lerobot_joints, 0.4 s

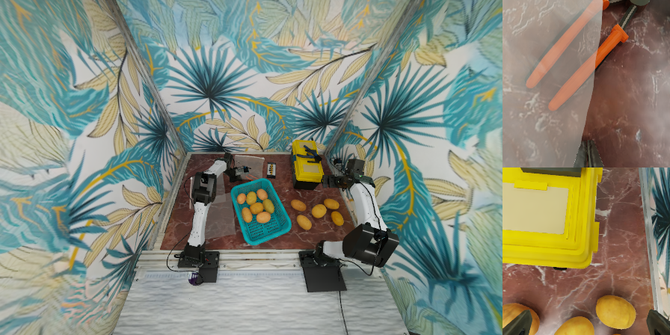R joints -21 79 72 -48 -9 -17, 345 -401 216, 57 -4 -82, -1 -100 4, 93. L joints -11 141 113 -50 33 70, 485 112 18, 5 -57 -82, -100 -9 0, 0. Camera -107 58 905, 62 -2 -78, -1 -100 2
{"right_j1.pos": -21.2, "right_j2.pos": 78.6, "right_j3.pos": 71.7, "right_j4.pos": -48.3, "right_j5.pos": -8.8, "right_j6.pos": -16.8, "right_grip.pos": 99, "left_j1.pos": -11.5, "left_j2.pos": 140.8, "left_j3.pos": 113.2, "left_j4.pos": -50.1, "left_j5.pos": 33.1, "left_j6.pos": 69.9, "left_grip.pos": 0}

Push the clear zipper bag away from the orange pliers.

{"right_j1.pos": -20.8, "right_j2.pos": 92.3, "right_j3.pos": 93.6, "right_j4.pos": -56.6, "right_j5.pos": -14.3, "right_j6.pos": -28.6, "right_grip.pos": 99, "left_j1.pos": -11.6, "left_j2.pos": 148.8, "left_j3.pos": 128.5, "left_j4.pos": -57.5, "left_j5.pos": 32.9, "left_j6.pos": 70.0, "left_grip.pos": 0}
